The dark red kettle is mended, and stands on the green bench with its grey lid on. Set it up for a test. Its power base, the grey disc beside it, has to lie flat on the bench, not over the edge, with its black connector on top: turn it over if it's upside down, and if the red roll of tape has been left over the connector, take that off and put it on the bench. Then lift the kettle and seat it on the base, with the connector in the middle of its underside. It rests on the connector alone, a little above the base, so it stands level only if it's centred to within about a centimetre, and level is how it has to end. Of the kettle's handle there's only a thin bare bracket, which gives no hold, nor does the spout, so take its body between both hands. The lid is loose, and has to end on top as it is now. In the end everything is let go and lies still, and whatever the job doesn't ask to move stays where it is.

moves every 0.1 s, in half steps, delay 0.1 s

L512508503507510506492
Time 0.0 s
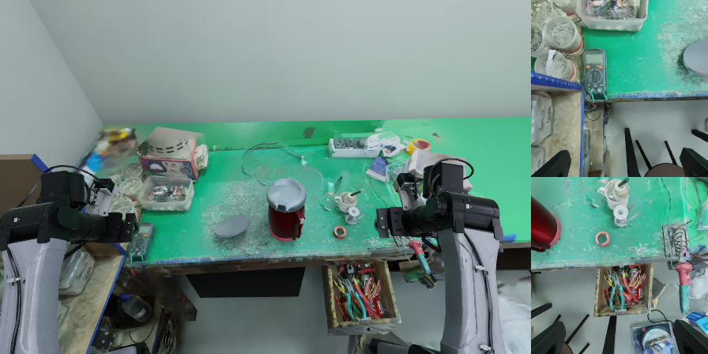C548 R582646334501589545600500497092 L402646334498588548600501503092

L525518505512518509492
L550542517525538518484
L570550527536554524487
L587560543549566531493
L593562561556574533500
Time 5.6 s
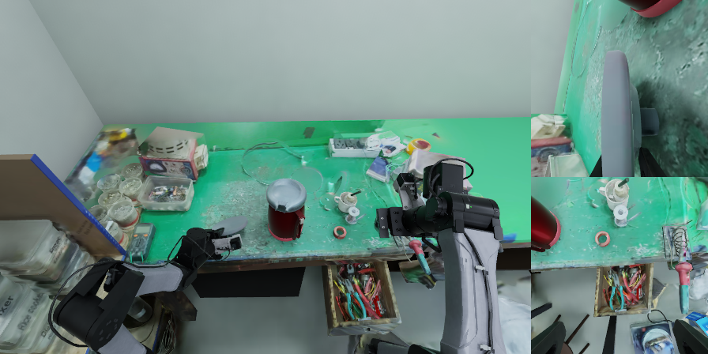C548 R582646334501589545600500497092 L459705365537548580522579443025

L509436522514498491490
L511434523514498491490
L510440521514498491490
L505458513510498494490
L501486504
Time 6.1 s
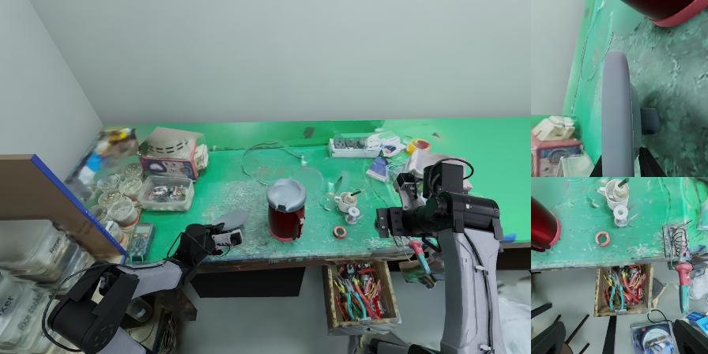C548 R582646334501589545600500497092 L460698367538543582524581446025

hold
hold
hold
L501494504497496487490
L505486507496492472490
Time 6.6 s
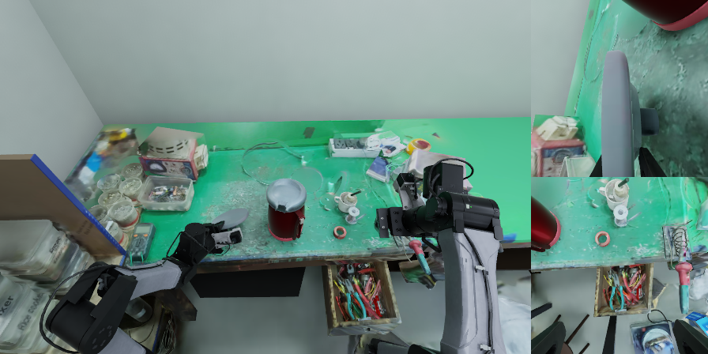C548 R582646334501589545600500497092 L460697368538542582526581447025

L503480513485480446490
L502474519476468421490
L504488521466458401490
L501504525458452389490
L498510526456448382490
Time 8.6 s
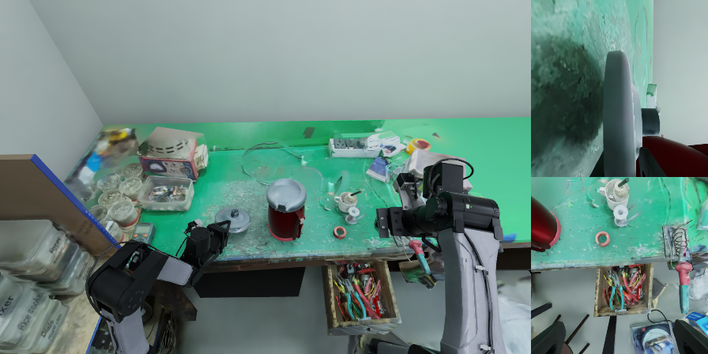C548 R582646334501589545600500497092 L463706373538534586516406530025

L492520498
L491522496
L489528494
L489530494
L489532494497498505490
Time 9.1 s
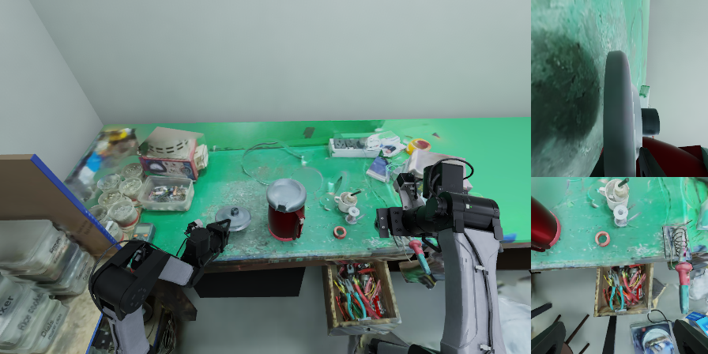C548 R582646334501589545600500497092 L463704374539530587511405528025

L489532494497498505490
L490530492497498505490
L491518494
L495508497
hold
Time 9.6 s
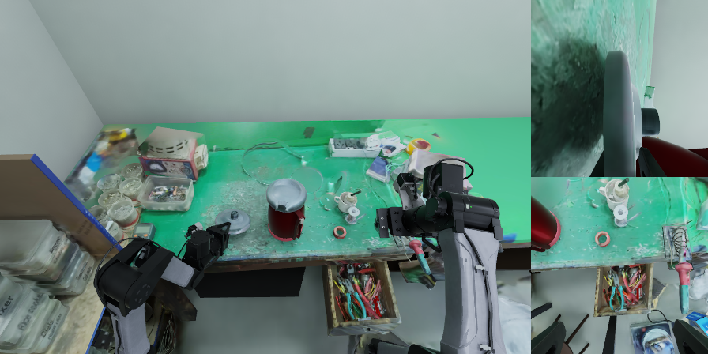C548 R582646334501589545600500497092 L463708373538533587512405531025

hold
hold
L498504498
L498504498
hold
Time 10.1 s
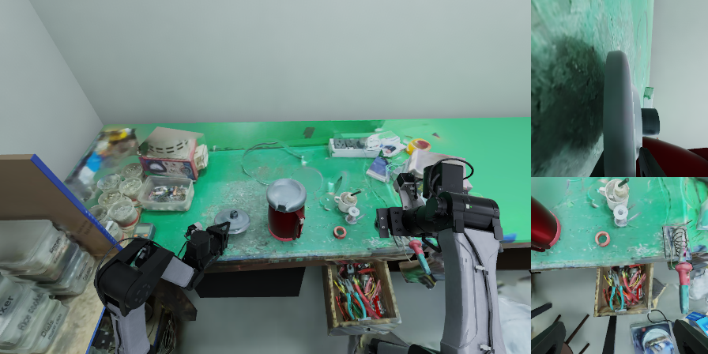C548 R582646334501589545600500497092 L462708373537532587512405529025

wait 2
L500502500498500500514
L500504500
L506480510500502500524
L510458519500502498512
L514458519489504502524
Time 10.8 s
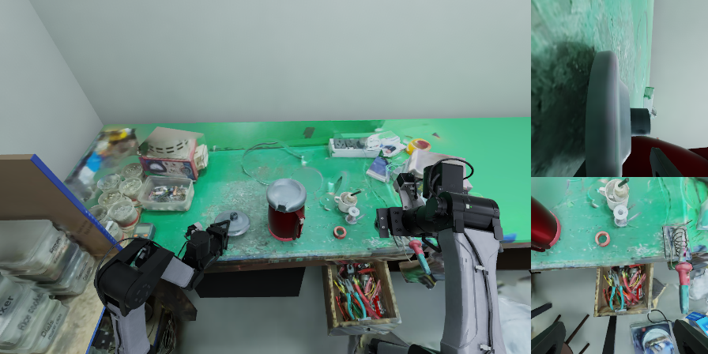C548 R582646334501589545600500497092 L462708373537532587513405529046

L516458520480508506519
L512466513472508508527
L503484503465506513517
L486516468458504515508
L470536438455504517500
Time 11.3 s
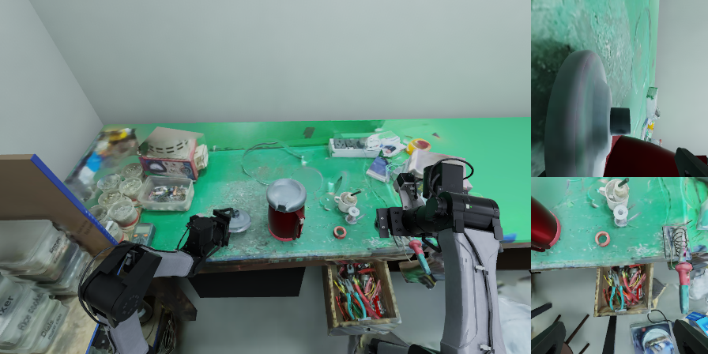C548 R582646334501589545600500497092 L464702377537541584516409537084

R494500501505500503500 L463532414462504514500
R487498501509502506500 L458526399469504512500
R475514513517510516486 L460498401480504506500
R465524521525520526486 L468468413491506502500
R449540538534532542485 L487440444511518504500
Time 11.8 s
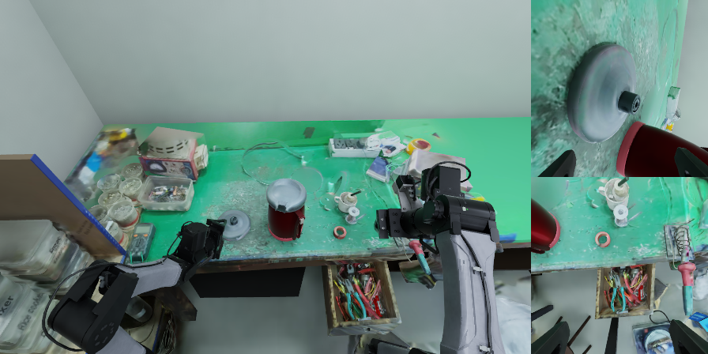C548 R581650334500589546600502495082 L458703364534553578522415548084

R441546555544540552491 L502430470525530507500
R438548569548546561500 L529458500532554521509
R438542579553548569500 L546480522538574535509
R439530585554548573500 L565488528548588543505
R440524587555544577500 L577482531558598545500
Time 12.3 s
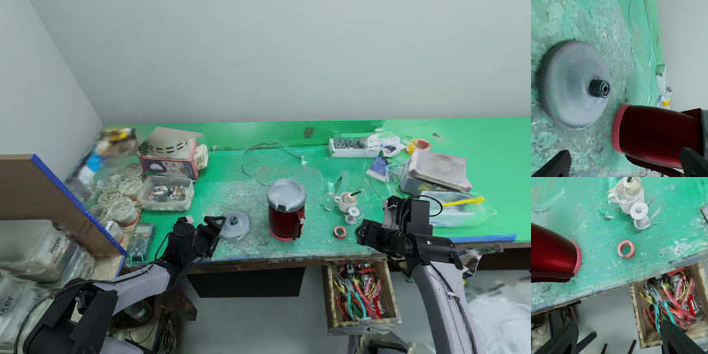C548 R571669339489579560591533473070 L460694363548543577539412525092

R439534591548542582500 L581470524571602542500
R439546591541540585500 L577466521578604539500
R438540589541534586500 L576474516582602536500
R436532587540530588500 L573480512583600532500
R439516583543526587500 L570484507584598526500
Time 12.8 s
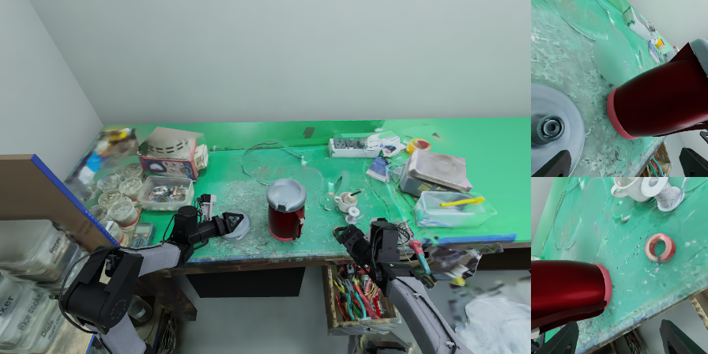C548 R560690350477562575557571459070 L472692372576532557559429461092

R442500582547522586500 L567486504584596520500
R454482580547516576500 L563494503585592514500
R466466574545512565500 L557506500581588511500
R477438571547508547500 L544528495568576508500
R483426560544504534500 L532542493554564505500
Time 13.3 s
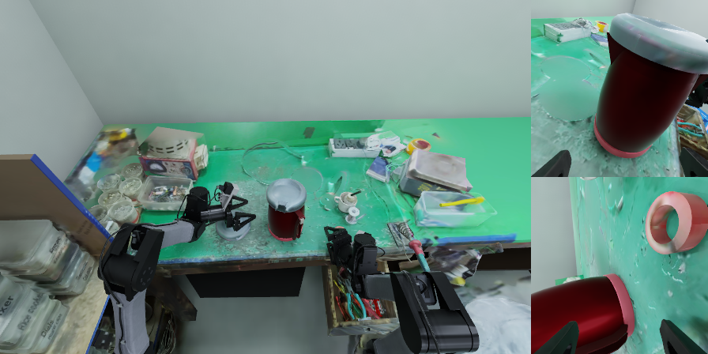C548 R553705361468542585516591461070 L485689380595519526530477407092

R487430542536502522500 L517546485532546503500
R489444530527500516500 L508544483514532503500
R491456523520498510500 L500536482500522502500
R492466519515498507500 L499526485492516500500
R493470515513498505500 L497522485487512501500
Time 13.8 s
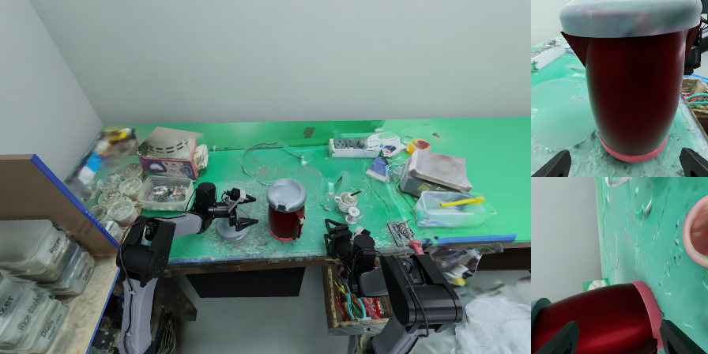C548 R552701365467528590505596472070 L489694381598517511510505401092

R491472514511496504500 L497520485484510501500
R491474512511496504500 L497518487481508502500
R491476512510496502500 L497518487479508502500
R491476512510496502500 L497516487479508502500
R494480511508498502500 L497516487479508502500
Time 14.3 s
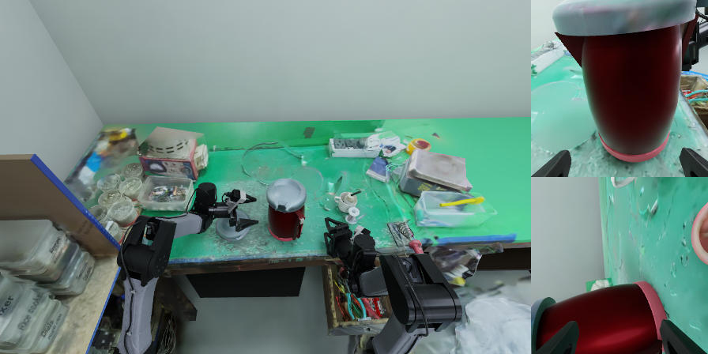C548 R552699366467526591504596474070 L489695381598517509508508401092

R494486507506498501500 L495518487479506502500
R496496501 L494518489481504502500
L493514492485502501500
L497510497489500502500
L498504500
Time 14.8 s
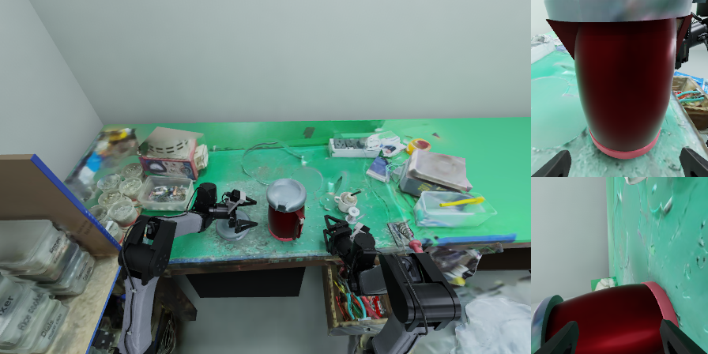C548 R551697367466523591504597477070 L489697380598517505505501400092

hold
hold
hold
hold
R497502514500504500500 L517496508506496499500
R492502529502508500500 L532494513511494498500
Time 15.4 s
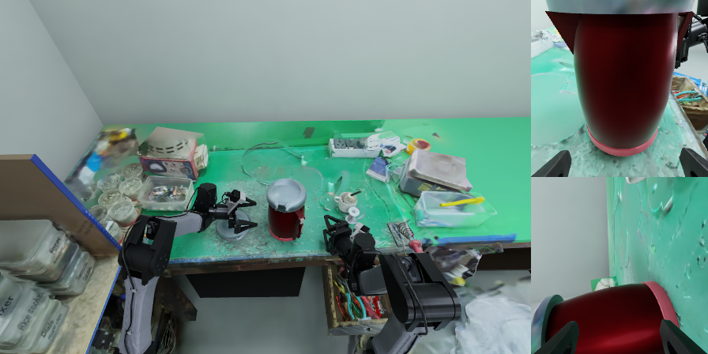C548 R551697367466523591504597477070 L489697379598518505505498400092

R472510555502508500500 L552502513511494498500
R460514573502510500500 L571512513511494498500
R457530577497510497500 L580516509508496500500
R462542572491512496500 L578516509508496500500
R466536552490508498500 L566504506509496498500
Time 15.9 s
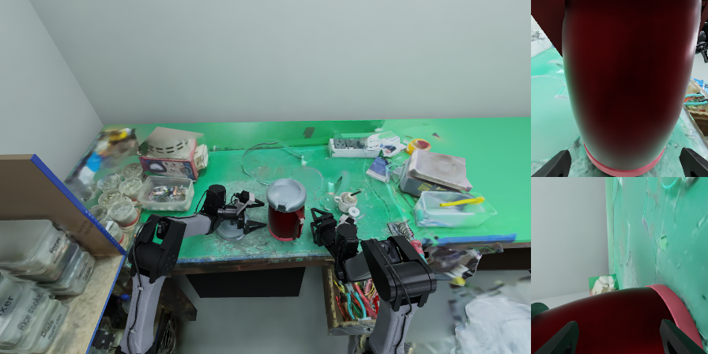C548 R540700379463522590504597478070 L498700380598518505505498400092

R464532533488502497500 L556494504511496496500
R450522506490490500500 L557486490511500496500
R431516487491476502500 L564480479513506495500
R403512467491462504500 L577470465518510494500
R375506453492448507500 L594460453521516490500
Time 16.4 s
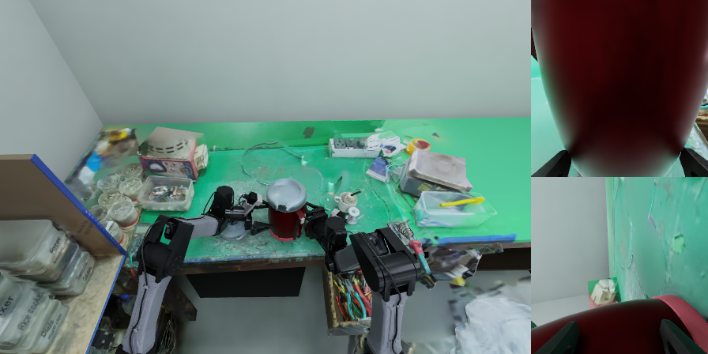C548 R535701385464522591503597478070 L503701380598517504504498400092

R365470451502442509500 L600422446528518485500
R354434446512438511500 L605384441534522483500
R356414447514438511500 L603350438539524480500
R358394447516438510500 L602318434544524477500
R356374445516438510500 L601300432546526477500
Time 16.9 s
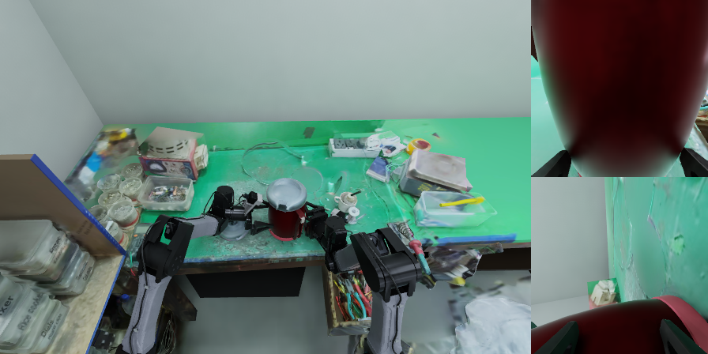C548 R536701385465523591503597476070 L503701380598517504505497400092

R354356444520436510500 L597282429546526477500
R354358446522436513500 L595284428548526478500
R353374444522436513500 L596300426548526478500
R353402442518434510500 L594328426545526479500
R351422441514434509500 L594350424541526478500
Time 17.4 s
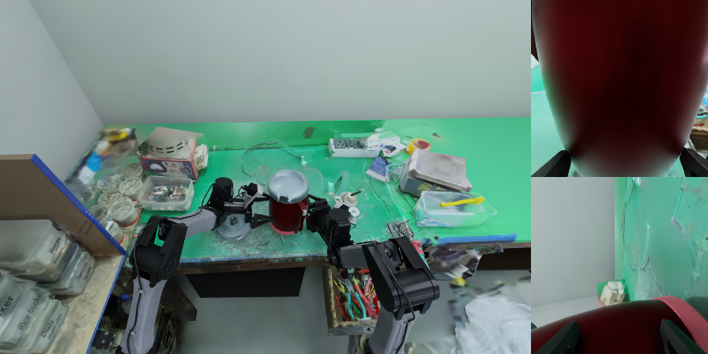C548 R536690386466522592503597478070 L504690380599516504504498400092

R351430441514434509500 L594356424541526478500
R351428441516434510500 L594354424543526479500
R351426441516434510500 L594354424543526479500
R351426441518434510500 L594354424543526479500
R351426441518434510500 L594354424546526477500
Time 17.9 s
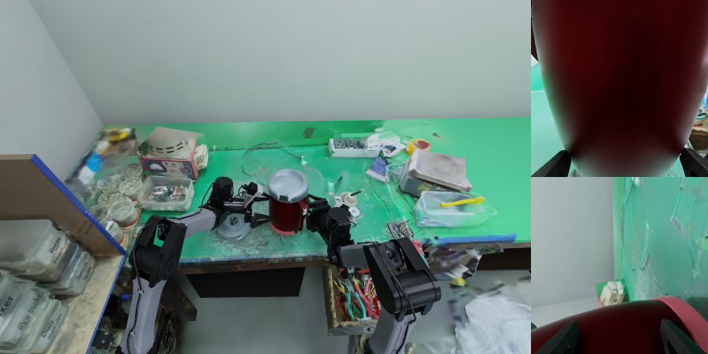C548 R536690385466523591503597476070 L504690380598517504505497400092

R353424442518434510500 L594352424546526477500
R353424442518434510500 L594352424546526477500
R343420440518432510500 L578364425543524479500
R335416440518430510500 L561376425541522480500
R315408440518428510500 L541370423541522480500
R297398438520426510500 L523360421545522479500
R282410441516424512500 L508352426547520479500
R274428439512424511500 L501350429547518479500
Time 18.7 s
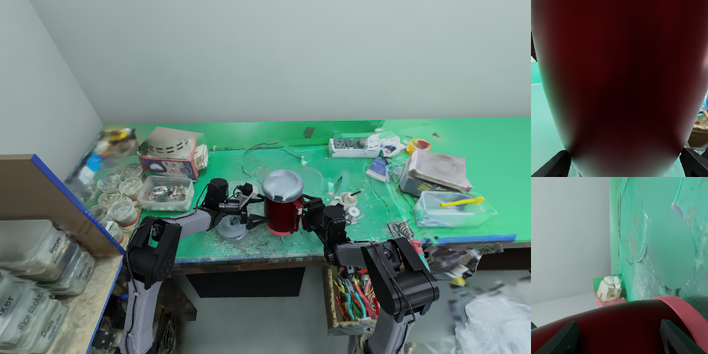C548 R530690386463525589504597474070 L498689379598518507508494400092

R262432435512422511500 L492352433551514480500
R255442429510420512500 L485358435555514481500
R243452422508418512500 L475370437555512483500
R236456415508416512500 L466378439552510485500
R230458405506412511500 L463384443552510487500
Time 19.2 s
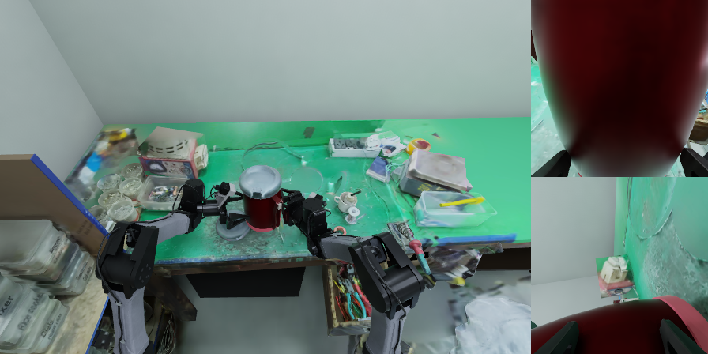C548 R510685389452523585507597477070 L479685379597518518519496402092

R228460396506412511500 L465388445552510489500
R245460390506416511500 L479396446547514490500
R257462384506420511500 L489408446539516492500
R282464380506426511500 L512404452541522492500
R297464377506430511500 L528400457542528493500
